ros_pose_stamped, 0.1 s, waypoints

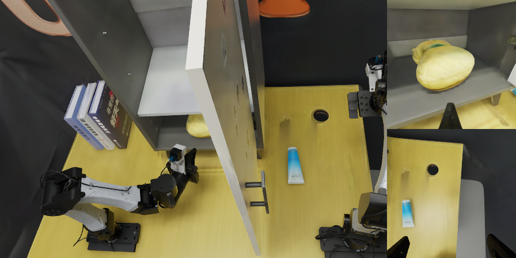R 280 -440 304, 45 1 -89, 2 -100 0, 95. L 223 77 194, 94 -33 -10, -34 -94 -1, 0. Camera -266 -185 1102, 52 24 -82, 8 -97 -23
right_pose: {position: {x: 0.2796, y: -0.4405, z: 0.3039}, orientation: {x: -0.973, y: -0.009, z: -0.230, w: 0.001}}
right_gripper: {position: 0.0946}
left_pose: {position: {x: 0.2230, y: 0.0768, z: 0.1938}, orientation: {x: 0.730, y: -0.129, z: 0.661, w: 0.112}}
left_gripper: {position: 0.0000}

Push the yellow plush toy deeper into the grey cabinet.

right_pose: {position: {x: 0.2796, y: -0.4405, z: 0.3040}, orientation: {x: -0.973, y: -0.009, z: -0.230, w: 0.001}}
left_pose: {position: {x: 0.2361, y: 0.0910, z: 0.1759}, orientation: {x: 0.738, y: -0.108, z: 0.660, w: 0.087}}
